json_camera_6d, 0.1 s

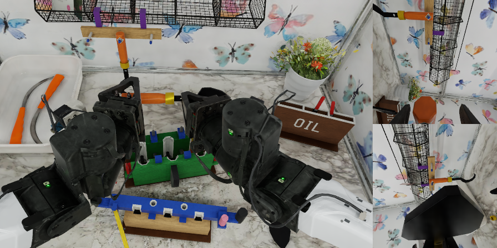R 3 -46 528, -47 -60 65, -5 75 66, 12. L -95 -50 512, 19 -72 67, 2 -67 -74, 59. Camera 698, 6 -59 -80
{"right": {"position": [0.003, -0.046, 0.528], "rotation": [0.882, -0.277, 0.381, -0.050, 0.749, 0.660], "gripper": 0.012}, "left": {"position": [-0.095, -0.050, 0.512], "rotation": [-0.982, -0.150, 0.111, 0.019, -0.674, -0.738], "gripper": 0.059}}

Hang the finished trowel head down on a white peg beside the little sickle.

{"right": {"position": [0.003, -0.046, 0.528], "rotation": [0.883, -0.278, 0.379, -0.048, 0.749, 0.661], "gripper": 0.000}, "left": {"position": [-0.096, -0.045, 0.522], "rotation": [-0.980, -0.170, 0.098, 0.045, -0.681, -0.731], "gripper": 0.060}}
